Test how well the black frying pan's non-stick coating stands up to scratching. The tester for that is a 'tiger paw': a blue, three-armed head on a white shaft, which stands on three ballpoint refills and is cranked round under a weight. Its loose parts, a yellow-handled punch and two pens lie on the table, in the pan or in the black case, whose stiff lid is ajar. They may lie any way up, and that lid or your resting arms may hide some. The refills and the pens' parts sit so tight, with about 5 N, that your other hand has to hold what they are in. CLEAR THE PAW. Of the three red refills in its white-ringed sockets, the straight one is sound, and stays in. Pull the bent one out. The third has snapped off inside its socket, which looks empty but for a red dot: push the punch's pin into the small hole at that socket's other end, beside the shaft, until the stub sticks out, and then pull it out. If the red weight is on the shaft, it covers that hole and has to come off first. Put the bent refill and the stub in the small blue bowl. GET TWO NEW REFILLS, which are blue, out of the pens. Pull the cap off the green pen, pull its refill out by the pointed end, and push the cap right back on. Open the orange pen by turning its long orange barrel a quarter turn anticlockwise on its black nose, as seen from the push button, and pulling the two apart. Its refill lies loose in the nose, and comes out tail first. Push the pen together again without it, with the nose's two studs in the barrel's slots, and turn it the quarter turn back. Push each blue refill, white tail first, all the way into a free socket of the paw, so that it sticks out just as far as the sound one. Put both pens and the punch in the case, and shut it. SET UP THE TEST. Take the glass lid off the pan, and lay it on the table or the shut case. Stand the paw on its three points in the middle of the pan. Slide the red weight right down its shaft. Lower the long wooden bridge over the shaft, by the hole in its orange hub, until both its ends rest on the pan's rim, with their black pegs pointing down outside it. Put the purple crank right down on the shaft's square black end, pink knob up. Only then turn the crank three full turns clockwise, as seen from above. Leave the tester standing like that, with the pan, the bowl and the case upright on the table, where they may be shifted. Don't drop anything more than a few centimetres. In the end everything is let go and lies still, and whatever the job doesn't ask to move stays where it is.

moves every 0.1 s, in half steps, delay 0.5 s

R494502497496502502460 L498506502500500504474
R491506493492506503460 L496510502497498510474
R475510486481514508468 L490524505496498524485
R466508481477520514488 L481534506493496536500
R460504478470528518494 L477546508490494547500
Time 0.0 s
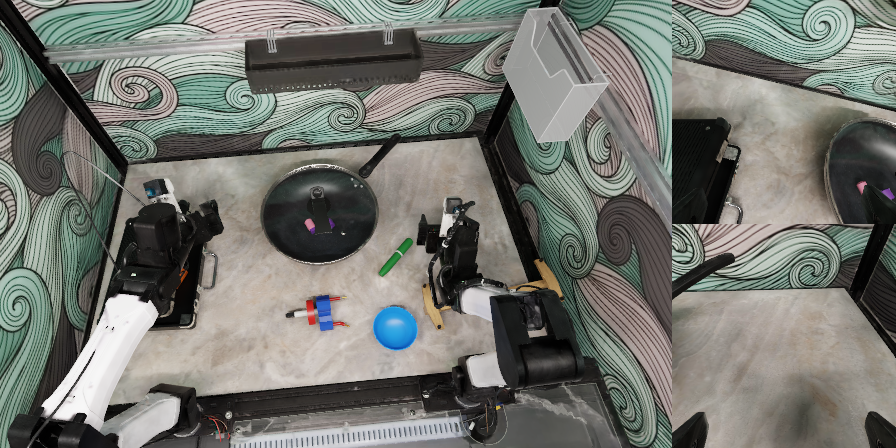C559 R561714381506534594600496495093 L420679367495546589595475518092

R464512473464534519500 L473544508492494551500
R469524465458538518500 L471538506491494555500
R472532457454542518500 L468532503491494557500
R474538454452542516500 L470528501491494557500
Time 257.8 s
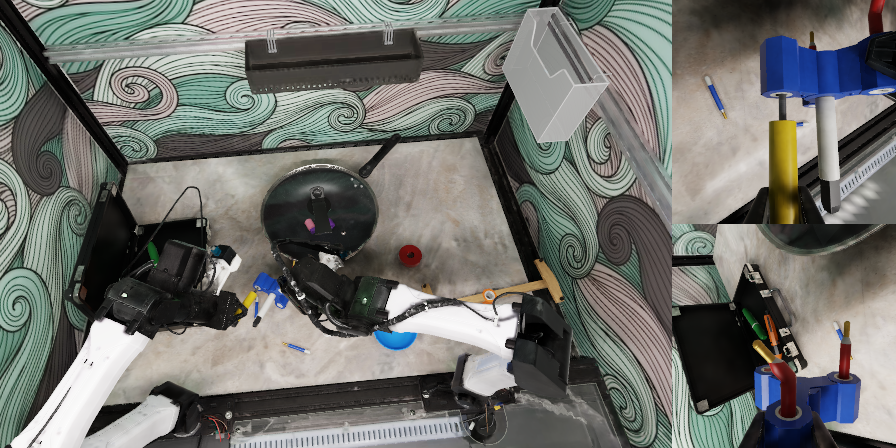C559 R468694329436563544550578462024 L449695315544587521588463470016

R466476455495478514490 L514482547518498496490
R462474451493476513490 L516480552521498494490
R458470446493474515490 L517478556521498494490
R459470444493474515490 L517478556523498494490
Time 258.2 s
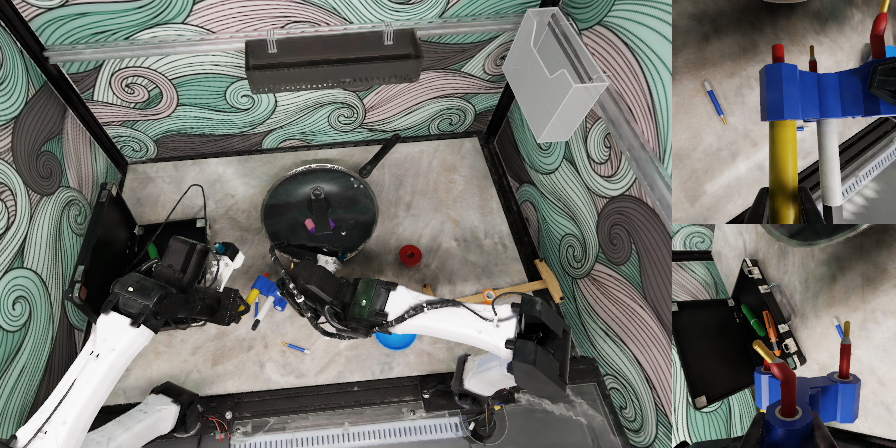C559 R468694328435563543550578462024 L449696317544587521588463470016

R459468444493474515490 L517478556523498494490
R459466444493474515490 L517474556523498494490
R459466444492474517490 L515474556525496494490
R459466444492474517490 L515474556525496492490
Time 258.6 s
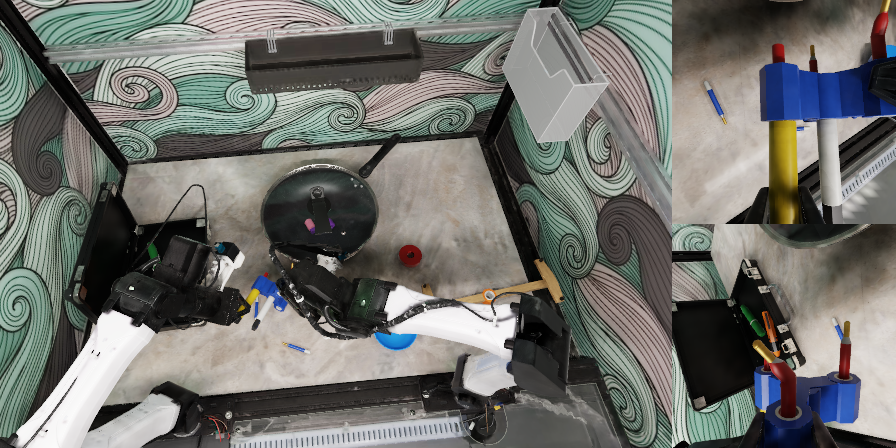C559 R468695328436563543551577462024 L449696317544588520588463470016

R459464444492474517490 L515474556525496492490
R459464444494474518490 L515474556525496492490
R459464444494474518490 L517474556525498492490
R459464444494474518490 L515474554525498492490
R464468453495478516490 L514476547523498494490
R469472459495480514490 L513480541518498496490
R480482476497488508490 L508486525512498497490
R491490491500496504490 L505492512506500499490
R494494497500498502490 L501496506504500498490
R501498506500502500490 L498498496500500500490
R507502515502504498490 L495500488498500502490
R510504521502508496490 L494500479496502502490
R510506523502508496490 L492502479
R512506525502508496490 L490500477
R512506525502508496490 L490500475
R512506525504506496490 L490498475
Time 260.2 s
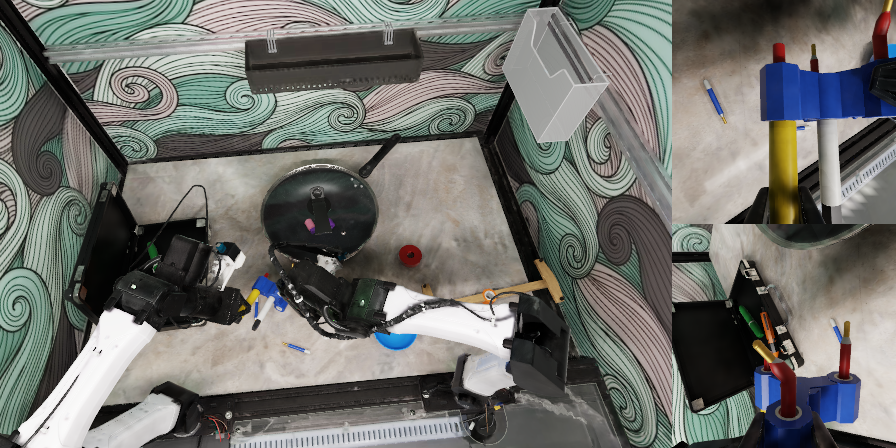C559 R468695328436564543551577462024 L449696317544588520588463470016

R512506525504506496490 L492498475
R512506527504506496490 L490496473496500502490
R512508525502504496490 L488494471498500502490
R514508525502504496490 L490494471
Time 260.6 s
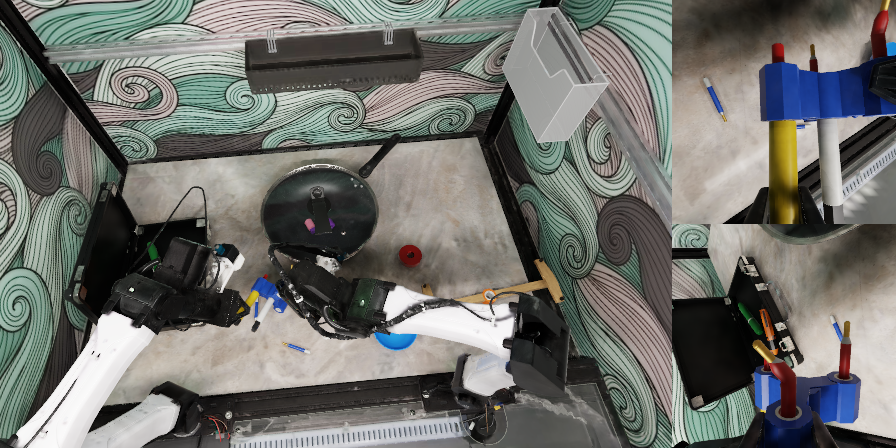C559 R467695328435564542551577462024 L449696316544588520588463470016

R514510525502506496490 L492496473
R518512528504508494490 L496498476494502499490
R520514528505510492490 L496500478492502499490
R520514528505510492490 L498500478492502499490
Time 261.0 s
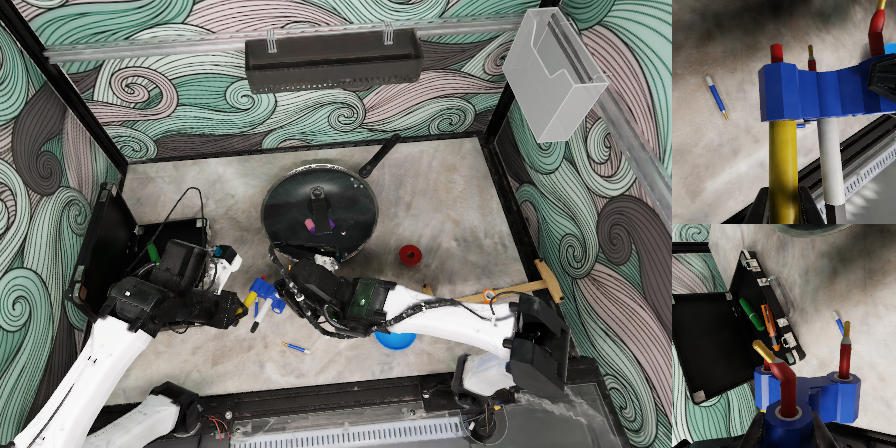C559 R466694327432562539551578463024 L448695315544587523588464470016

R522514528505512492490 L498500478492502499490
R520514526503512492490 L498500478492502499490
R516512519503510494490 L498500480492502501490
R511508513503506494490 L499500486494502499490
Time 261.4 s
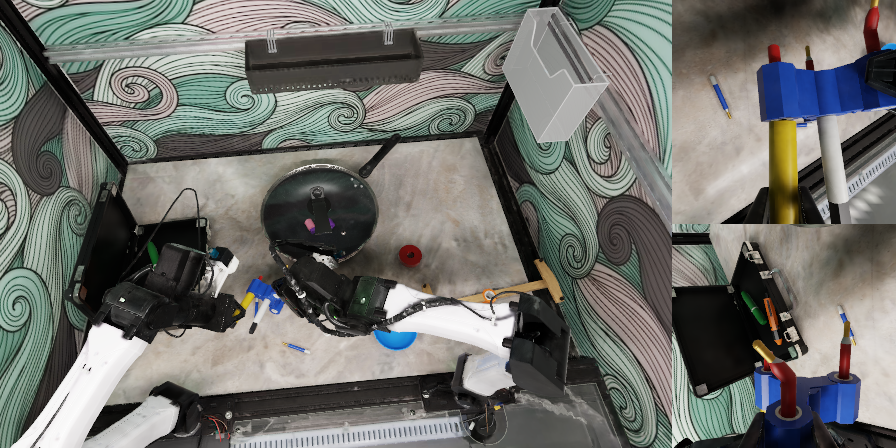C559 R465694327431562538550578464024 L447695314543587524588464470016

R507508507502504496490 L499500492
R504508498
R501508494 L497496508
R501506492 L497496510
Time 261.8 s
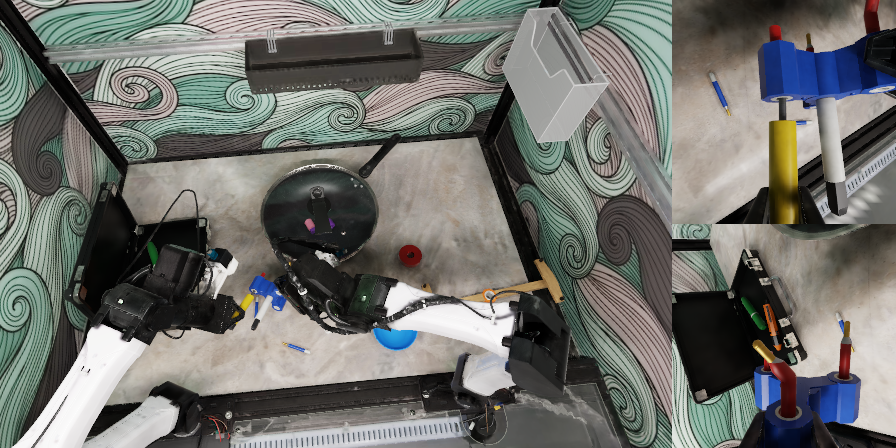C559 R467694330433562541550578463024 L447695312544587521588463470016

R499504492 L497496510
R501504494 L497496510
R500502496 L499496508
R500502496 L499496508
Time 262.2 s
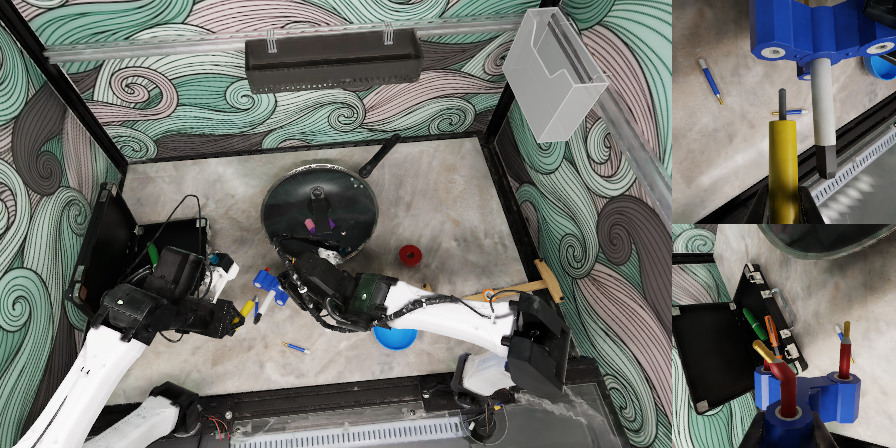C559 R468695332435562543550578463024 L447695310545588518587461470016

R500504496 L499496508
R500502496 L499496508
R500502496 L500498504
R500502496
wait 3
